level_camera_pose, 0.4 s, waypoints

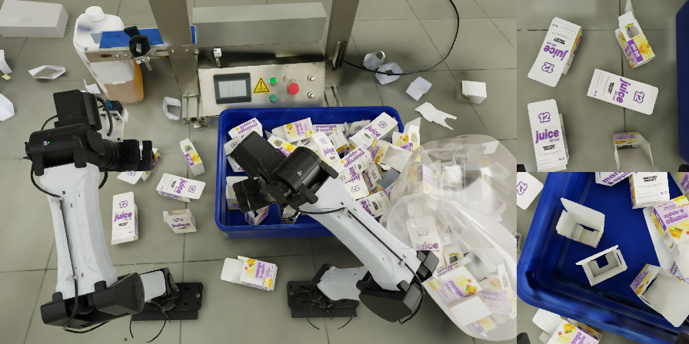R 23 595 288, -14 92 37, 93 -1 37, 95. L -289 566 354, 0 88 47, 100 -3 4, 95. Camera 875, 2 87 49, 100 -2 0
R506649322486592537593499537095 L428642339500588547600497504095

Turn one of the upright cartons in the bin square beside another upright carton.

R497667335468590530567500574095
